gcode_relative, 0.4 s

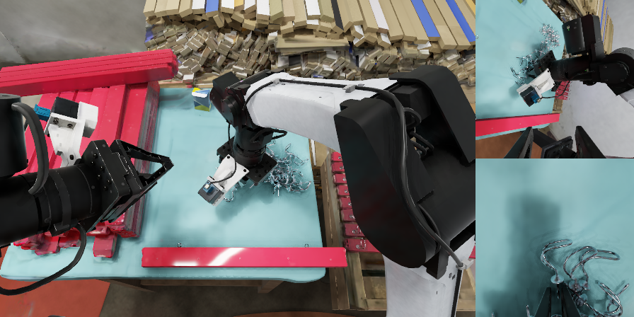R 307 2 14, -12 11 -99, 66 75 0, 12. L 219 116 233, 53 -58 -62, 18 -64 75, 43. Camera 56 5 569, 48 1 -88, 1 -100 0

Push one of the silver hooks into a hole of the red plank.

T1 G91 G1 X-0.3 Y0.1 Z0.8 A0.1 B-0.5 C0.0 S2.7
T2 G91 G1 X0.0 Y0.0 Z0.0 A0.0 B0.0 C0.0 S42.0
